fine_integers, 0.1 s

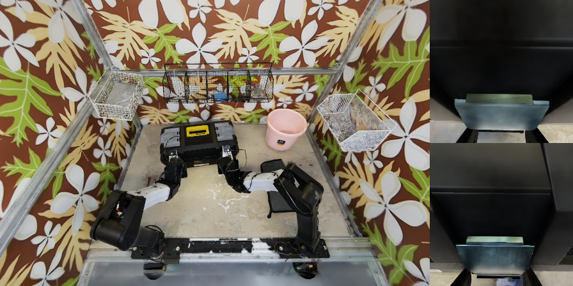R 402 5 95, 88 14 -45, 16 -99 0, 43. L 369 253 88, 82 12 -57, 15 -99 0, 43. Camera -110 45 874, 62 1 -78, 0 -100 -2
40213,464,9518,-25977,-2056,-16053,4301,36871,25349,8805,-27121,-2024,-14282,4296

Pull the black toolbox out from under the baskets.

36409,-2452,9086,-26706,-1494,-15830,0,33888,23033,8216,-27258,-1294,-14112,0
